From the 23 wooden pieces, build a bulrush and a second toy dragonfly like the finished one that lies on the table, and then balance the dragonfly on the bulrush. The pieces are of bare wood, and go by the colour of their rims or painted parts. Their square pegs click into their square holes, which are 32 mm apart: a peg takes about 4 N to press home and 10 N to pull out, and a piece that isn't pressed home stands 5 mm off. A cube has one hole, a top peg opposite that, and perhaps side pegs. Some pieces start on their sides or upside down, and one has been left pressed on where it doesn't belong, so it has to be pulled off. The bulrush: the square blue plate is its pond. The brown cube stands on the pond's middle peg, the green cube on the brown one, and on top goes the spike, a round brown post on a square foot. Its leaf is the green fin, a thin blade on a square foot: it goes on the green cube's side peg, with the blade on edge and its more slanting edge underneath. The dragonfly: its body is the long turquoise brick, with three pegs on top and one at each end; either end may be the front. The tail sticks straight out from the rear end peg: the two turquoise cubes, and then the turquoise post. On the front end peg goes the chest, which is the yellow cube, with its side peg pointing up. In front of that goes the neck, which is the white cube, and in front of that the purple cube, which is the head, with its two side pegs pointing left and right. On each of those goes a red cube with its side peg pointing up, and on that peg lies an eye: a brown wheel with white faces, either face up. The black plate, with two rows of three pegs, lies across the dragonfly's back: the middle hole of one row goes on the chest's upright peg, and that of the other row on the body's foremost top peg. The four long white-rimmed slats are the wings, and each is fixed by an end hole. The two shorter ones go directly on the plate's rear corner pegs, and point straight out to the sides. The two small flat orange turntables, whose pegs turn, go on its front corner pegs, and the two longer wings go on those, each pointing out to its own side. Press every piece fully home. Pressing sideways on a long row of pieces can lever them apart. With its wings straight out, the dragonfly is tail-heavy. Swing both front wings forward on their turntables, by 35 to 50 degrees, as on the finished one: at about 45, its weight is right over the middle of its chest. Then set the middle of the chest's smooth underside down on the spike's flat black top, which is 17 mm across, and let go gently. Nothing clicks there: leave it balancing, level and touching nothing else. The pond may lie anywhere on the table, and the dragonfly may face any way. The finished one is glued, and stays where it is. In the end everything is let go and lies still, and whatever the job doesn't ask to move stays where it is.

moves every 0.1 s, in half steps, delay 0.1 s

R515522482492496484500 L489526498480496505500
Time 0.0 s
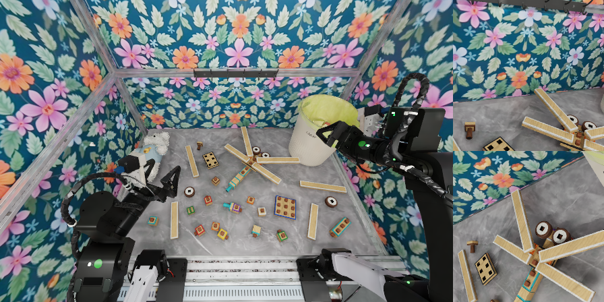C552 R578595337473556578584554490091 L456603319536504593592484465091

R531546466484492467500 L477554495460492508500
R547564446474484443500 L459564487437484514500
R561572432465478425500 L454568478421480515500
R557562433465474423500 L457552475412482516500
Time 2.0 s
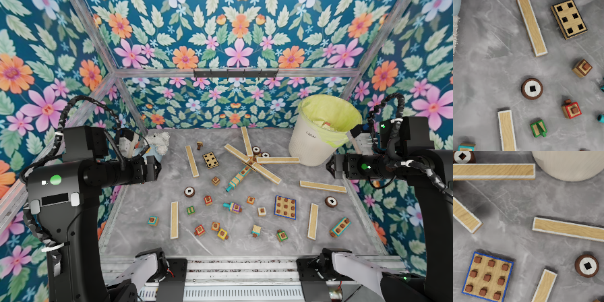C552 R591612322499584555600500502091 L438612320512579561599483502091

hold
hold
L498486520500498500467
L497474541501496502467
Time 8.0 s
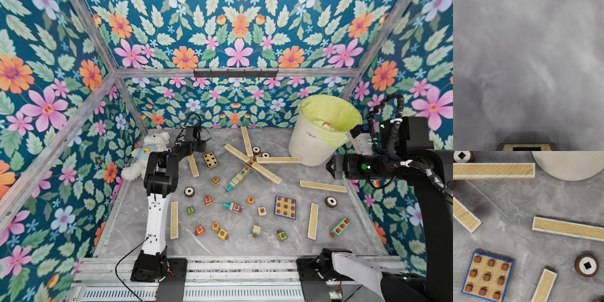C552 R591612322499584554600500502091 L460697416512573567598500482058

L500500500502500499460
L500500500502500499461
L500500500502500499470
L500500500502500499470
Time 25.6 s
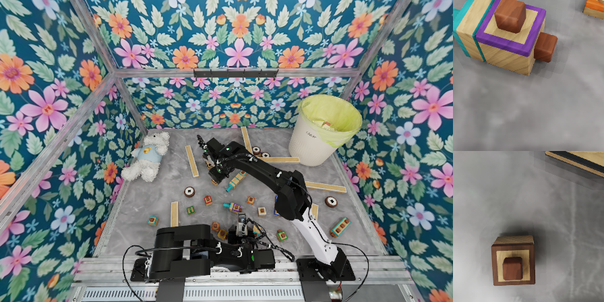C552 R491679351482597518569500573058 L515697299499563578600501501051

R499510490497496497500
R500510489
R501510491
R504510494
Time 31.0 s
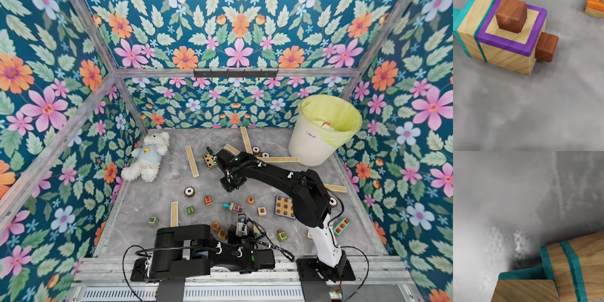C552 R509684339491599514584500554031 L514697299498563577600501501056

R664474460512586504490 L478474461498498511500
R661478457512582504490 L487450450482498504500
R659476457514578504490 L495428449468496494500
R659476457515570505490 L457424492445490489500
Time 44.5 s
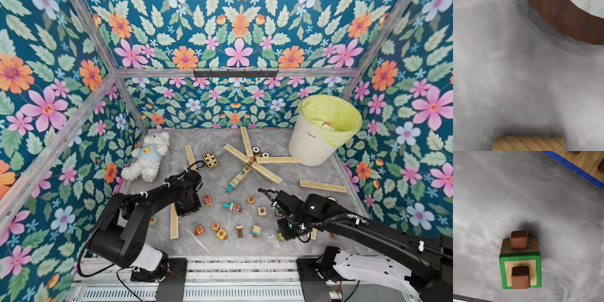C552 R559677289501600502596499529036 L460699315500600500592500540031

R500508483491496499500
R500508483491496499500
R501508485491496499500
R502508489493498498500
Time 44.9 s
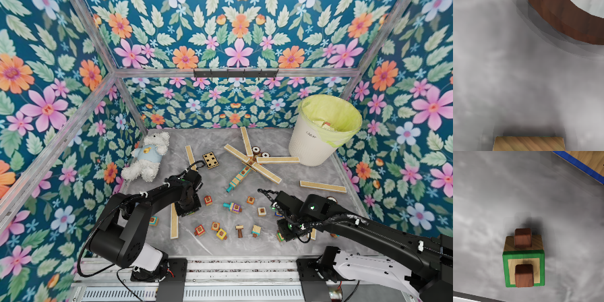C552 R559678288500600501596500530036 L460699315500600500592500540031

R502504495
hold
hold
hold
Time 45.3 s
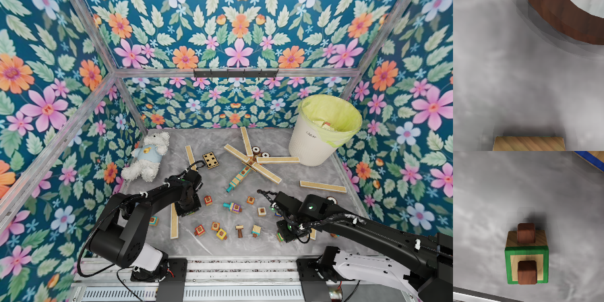C552 R559678287500600498595500530036 L460699315500600500592500540031

R496518506501500504522
R491536510502498506522
R493558505501498504512
R493566505
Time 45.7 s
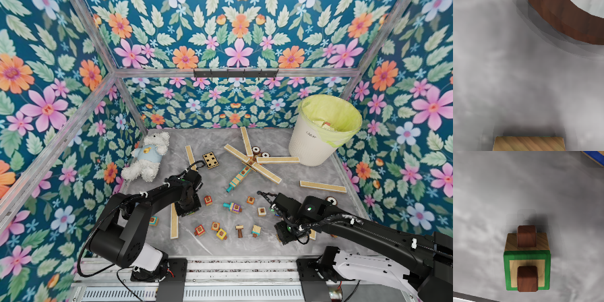C552 R559682286501600497595500532057 L460699315500600500592500540031

R493556505503500503500
R492544507
R490532508504502505500
R493526505501502504500
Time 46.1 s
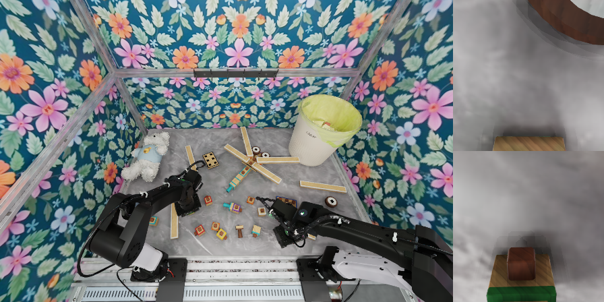C552 R560691286501600497595500532057 L460699315500600500592500540031

R495518504
R497512503501502502500
R497506503
R499504503
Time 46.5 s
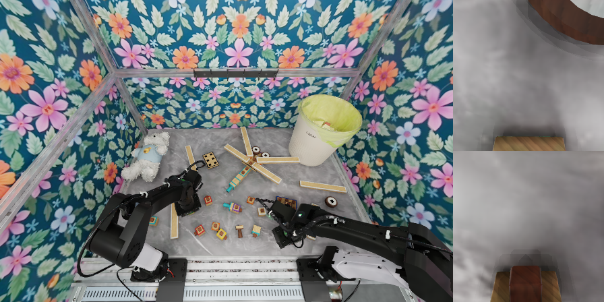C552 R560694286501600497595501532057 L460699315500600500592500540031

hold
hold
hold
hold
R501500502500502500460 L501478485494498500490
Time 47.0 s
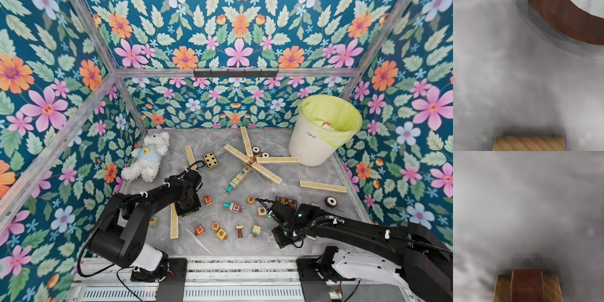C552 R559694286500600497595501532057 L460699315500600500592500540031

R501500502500500500460 L502456470485496499490
R501500502500500500461 L541424473480494484490
R500500500500500500471 L584398486480490467490
R505500496499500496471 L631388494473486448490
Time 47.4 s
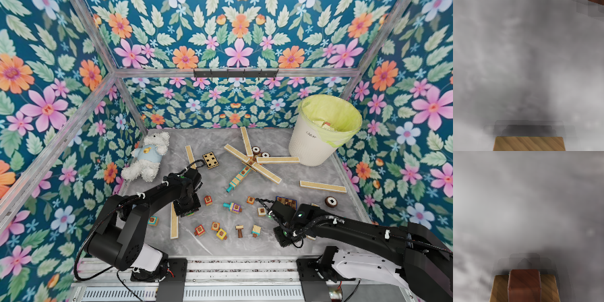C552 R559694286500600497595501532030 L461693313502600494591501541030

R509500495498500494471 L659390487465484436490
R514480497499500492490 L664400485460482434490
R519458500503500490490 L662412484455482437490
R497420522528488495490 L643424484461486448490
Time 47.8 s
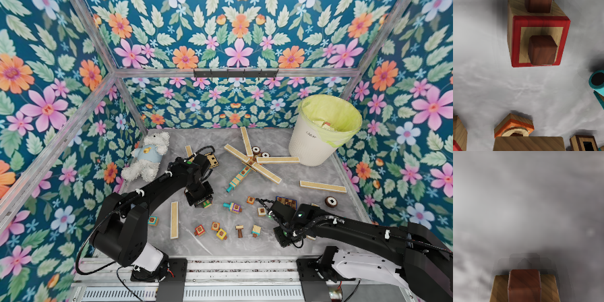C552 R560694285501600496595500532031 L483678316530594485586480547030

R467388552552476503490 L626428486468490456490
R417380578579462515490 L601440486475494466490
R387388595596460521490 L581450489481496475490
R373416591602462524490 L558464490486496484490
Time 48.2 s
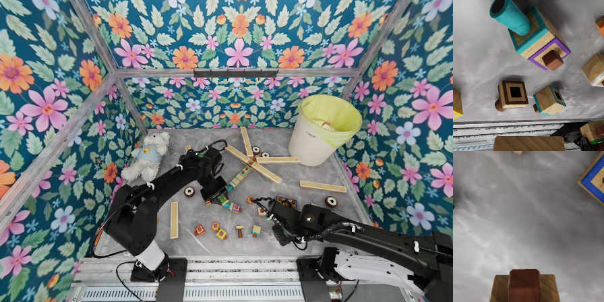C552 R553680290496598519588495546031 L500669316548584476580469552031

R361426593602466532490 L544472491490498489490
R361440589597474536490 L529478492490498491490
R370454582590480534490 L521482495493498492490
R385468572576488531490 L517486494494500494490
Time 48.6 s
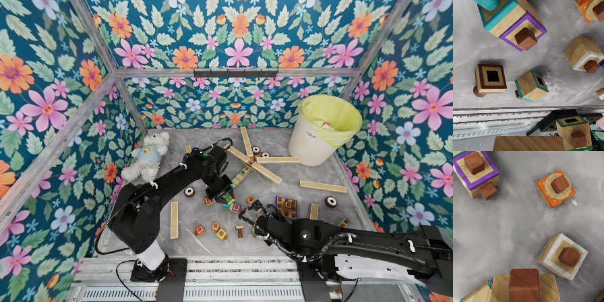C552 R535676300478580555578480560031 L505667316551582474578468554031

R393474565566492530490 L515488495494500494490
R415490555552496522490 L515488495495500493490
R433504545541498513490 L515488495495500493490
R440482536530500513490 L514488497496500495490
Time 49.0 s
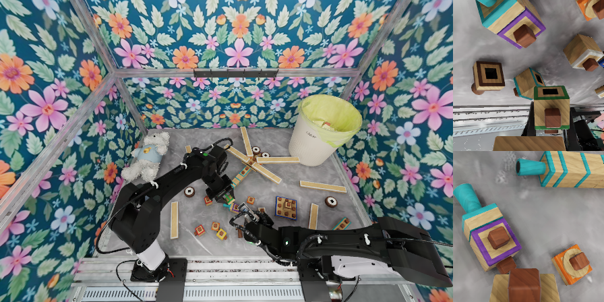C552 R523681307470564571574468559031 L505666316552581473578468555031

R442456533523502517490 L510490499
R449438529518504521490 L506496498
R450432526515504520490
R465446521512506517490
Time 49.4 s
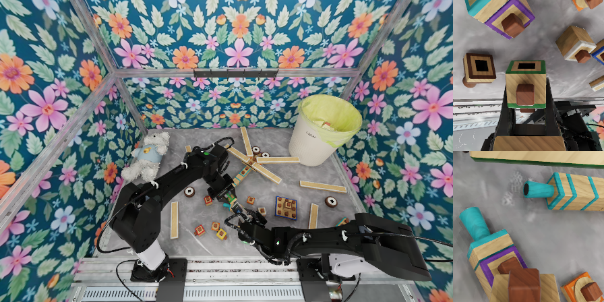C552 R518681310468558575573464558031 L507665315554580473577467555031

R476460517510506511490
R484470514508506510490
R486470513508504510490
R486468513508504510490
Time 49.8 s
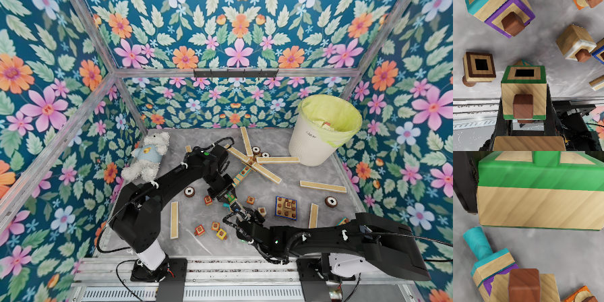C552 R516679311468557576574465558031 L507665315554580472577467555031

R485468512508504510490
R485470512508504510490
R488476508505504509490
R494488506504502505490
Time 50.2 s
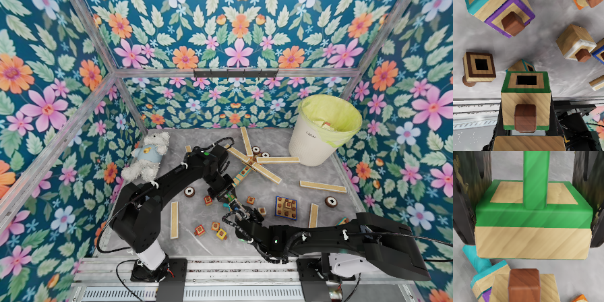C552 R514677312467554578575465556031 L507665315554580472577467555031

R499494503
hold
hold
hold
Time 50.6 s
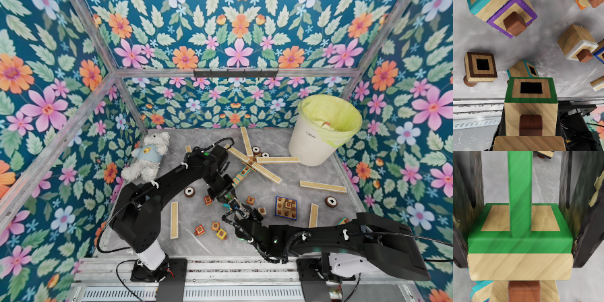C552 R514675312467552579576466555031 L507665315554580472577468555031

hold
R500500500497500497490
R500498500496500495490
R496492499494500496490
R492488501
R496494499
hold
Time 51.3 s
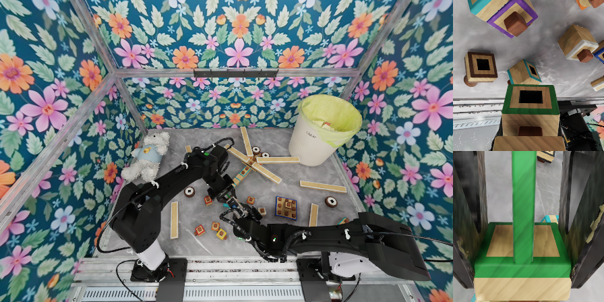C552 R512673313467553578576465555031 L507665315554580472577468555031

R502506495
R502504495
R501504496
R499502496
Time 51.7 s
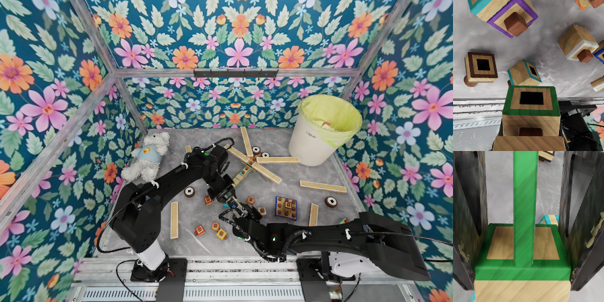C552 R512673313468553578575464555031 L507665315554580472577468555031

hold
hold
hold
hold
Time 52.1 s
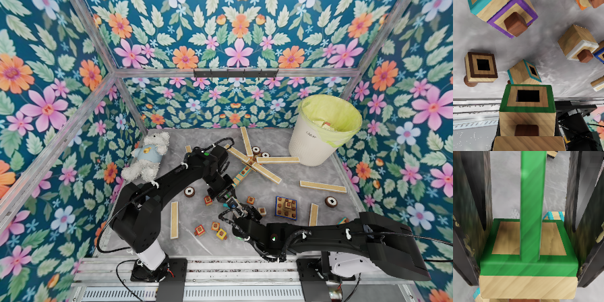C552 R512674312468555577575465556031 L507665315554580472577468555031

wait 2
R501496502501502504490
R501496504
R501496504
hold
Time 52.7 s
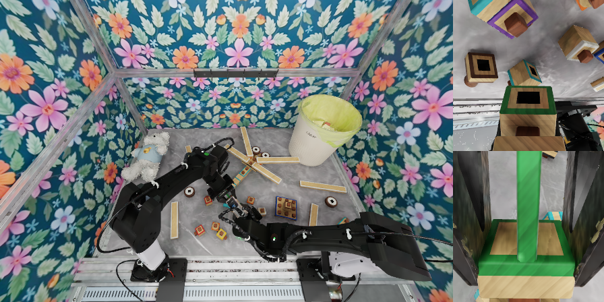C552 R512674312468555577575466556031 L507665315554580472577468555031

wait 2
R494492502501500504490
R491486503502500506490
R487482505503500508490
R485480505503500508490
R487484505502500506490
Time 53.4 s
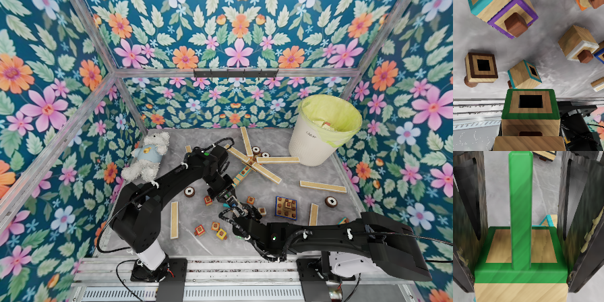C552 R512673313467554577576467556031 L507665315554580472577468555031

R489484504502500506490
R491488503
R494492502
R494492502
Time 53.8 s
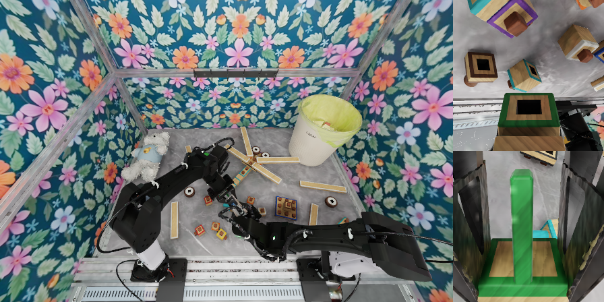C552 R511672313466554577576467556031 L507665315554580472577468555031

R494492502
R494492502
R494492502
R494492502
R494492502
R494492502
R494492502
R494492502
R494492502 L518518498497500486490
R494492502 L539538495495500474490
R494492502 L541570473483502474490
R491486503505502507490 L538594457472506480490
R482474508508504516490 L532580463475508483490
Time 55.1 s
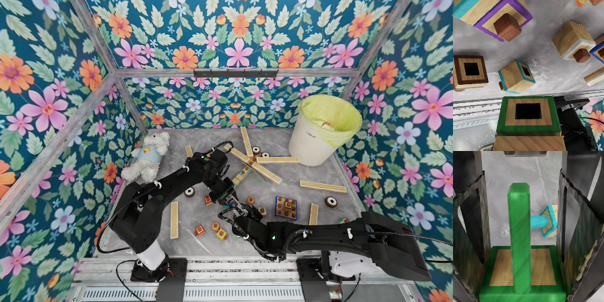C552 R514675312470559575573463558031 L510670314561574471573462557031

R475460513510504524490 L524564472480508486490
R464444517515506531490 L516546480488502491490
R458436519516504535490 L510540482494496494490
R456434520515506537490 L504542480499496503490
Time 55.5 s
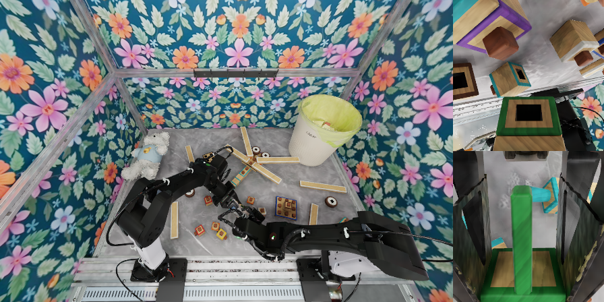C552 R517679311475563573569459559031 L513675313568566467569459559030

R453432518516506539490 L495544480505496513490
R452432519515508542490 L495540480502502518490
R453432518515508542490 L497538478500508523490
R456436520512508540490 L488544466488512525490
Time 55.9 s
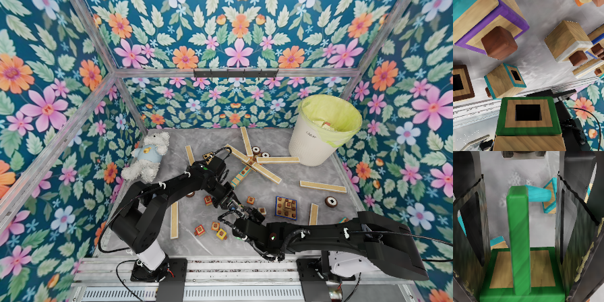C552 R517679311475563574568458560031 L513674313570566471566456560030

R456438520512508540490 L480548454479512524490
R457440517509506539490 L467490480492510530490
R457442517509506539490 L456430509508508540490
R462444518510506535490 L458432513508506535490
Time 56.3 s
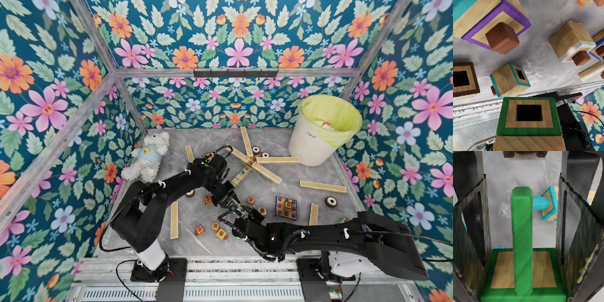C552 R515677312472559576571460558031 L511672314564571470571460558030

R477466508503502522490 L467452507505504521490
R490500495496498508490 L479488495495500510490
R499516492494498500490 L490504491491502505490
R502518493495498498490 L495508491493502505490
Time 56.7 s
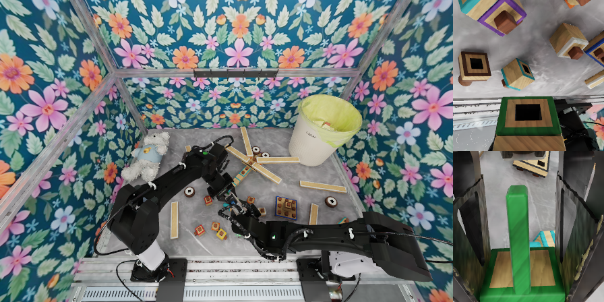C552 R510669314467550580578467554031 L507663316555579474576465555030

R504518494494498496490 L497508492494502502490
R507520495494498496490 L497508492494502502490
R507518495496500495490 L498508494
R508518497496500495490 L500508494
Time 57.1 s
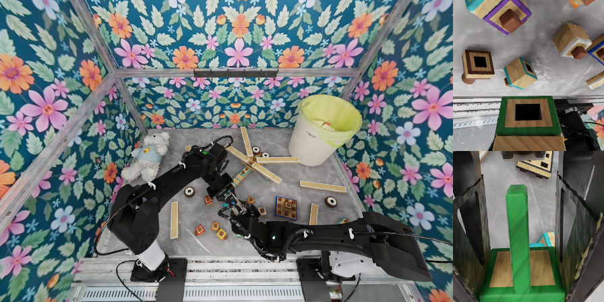C552 R510669314465551579578468554031 L507663316554580473576466555030

R509518497496500495490 L501508496
R510516499497500492490 L501506497
R510516499498500494490 L500506500
R511514500500500494490
